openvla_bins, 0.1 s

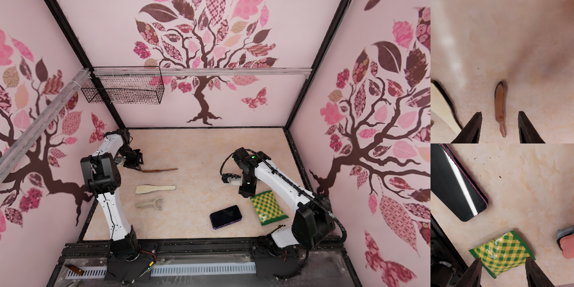R 141 218 803, 0 64 77, 24 -75 62, 46. L -422 128 979, 20 64 74, -3 -75 66, 38. Camera 893, 0 -64 -77

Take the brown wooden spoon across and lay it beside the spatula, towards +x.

128 128 128 128 128 128 128 128 128 128 128 128 128 108
